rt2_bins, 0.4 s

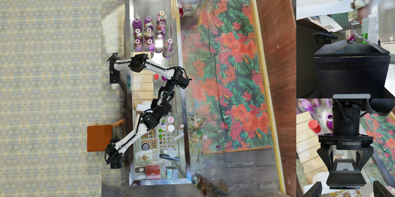R 334 13 258, 31 58 -76, 90 -43 5, 68. L 341 31 164, -40 -79 -46, 90 -44 -1, 59. Camera 231 -161 1454, 1 16 -99, 100 -4 0

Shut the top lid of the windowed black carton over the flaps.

0 128 128 128 129 129 127 71 128 128 128 128 128 128 100
